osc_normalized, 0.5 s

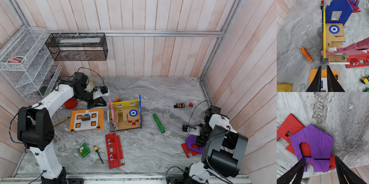R 211 -414 37, 0 0 -100, 92 -38 0, 68. L 388 129 153, 9 -68 -73, -99 -14 0, 15. Camera -124 -62 877, 64 -1 -77, -1 -100 0

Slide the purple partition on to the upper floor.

[-0.025, 0.016, -0.068, 0.015, 0.028, 0.014, -0.46, 0.000, 0.000, 0.000, 0.000, 0.000, 0.000, 0.68]
